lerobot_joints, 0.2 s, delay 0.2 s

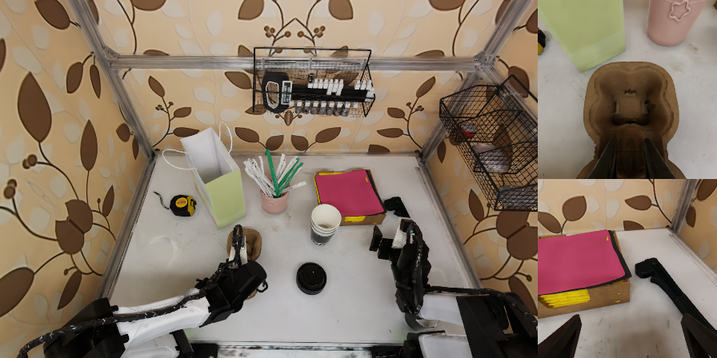R joints 5 78 7 54 13 4, 332 -311 98, 95 -14 -27, -14 -99 1, 94. L joints -54 67 24 -9 -40 -38, 244 152 80, 79 -2 -61, -3 -100 -1, 24. Camera -90 65 887, 62 1 -78, 1 -100 0
{"right_j1.pos": 5.5, "right_j2.pos": 78.0, "right_j3.pos": 7.4, "right_j4.pos": 54.2, "right_j5.pos": 13.3, "right_j6.pos": 4.0, "right_grip.pos": 100, "left_j1.pos": -54.1, "left_j2.pos": 67.2, "left_j3.pos": 23.8, "left_j4.pos": -9.1, "left_j5.pos": -39.7, "left_j6.pos": -37.8, "left_grip.pos": 26}

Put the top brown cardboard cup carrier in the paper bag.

{"right_j1.pos": 5.5, "right_j2.pos": 78.0, "right_j3.pos": 7.4, "right_j4.pos": 54.2, "right_j5.pos": 13.3, "right_j6.pos": 4.0, "right_grip.pos": 100, "left_j1.pos": -54.4, "left_j2.pos": 66.1, "left_j3.pos": 25.9, "left_j4.pos": -12.0, "left_j5.pos": -39.8, "left_j6.pos": -38.1, "left_grip.pos": 22}
